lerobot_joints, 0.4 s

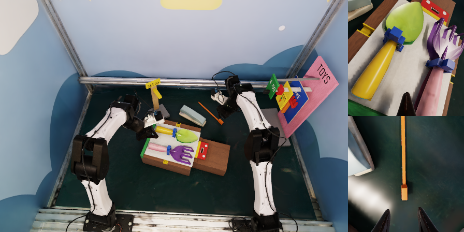R joints 10 142 138 -74 -6 -29, 515 -197 85, 18 15 -97, 64 -77 1, 35. L joints -8 111 88 -63 43 62, 351 134 123, -6 -67 -74, -94 -21 26, 0. Camera -100 17 963, 56 4 -83, 4 -100 -1
{"right_j1.pos": 9.9, "right_j2.pos": 141.9, "right_j3.pos": 137.8, "right_j4.pos": -73.7, "right_j5.pos": -6.3, "right_j6.pos": -29.5, "right_grip.pos": 36, "left_j1.pos": -7.9, "left_j2.pos": 110.6, "left_j3.pos": 87.6, "left_j4.pos": -62.6, "left_j5.pos": 42.5, "left_j6.pos": 61.6, "left_grip.pos": 0}

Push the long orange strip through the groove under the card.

{"right_j1.pos": 9.5, "right_j2.pos": 142.5, "right_j3.pos": 133.0, "right_j4.pos": -70.6, "right_j5.pos": -5.3, "right_j6.pos": -30.0, "right_grip.pos": 36, "left_j1.pos": -8.1, "left_j2.pos": 111.0, "left_j3.pos": 87.3, "left_j4.pos": -60.7, "left_j5.pos": 41.7, "left_j6.pos": 60.4, "left_grip.pos": 0}
